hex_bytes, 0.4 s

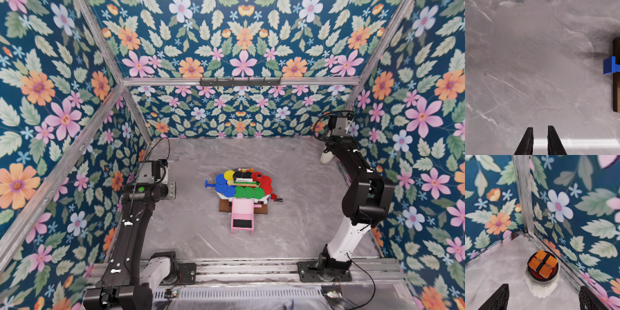R 508 639 647, 58 50 64, 74 0 -67, 62. L -258 678 380, -1 84 54, 100 0 1, 14. Camera 883, 0 77 64, 100 0 0

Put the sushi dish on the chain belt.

8008008008008008005538047F87FD7FE7EB7FED94
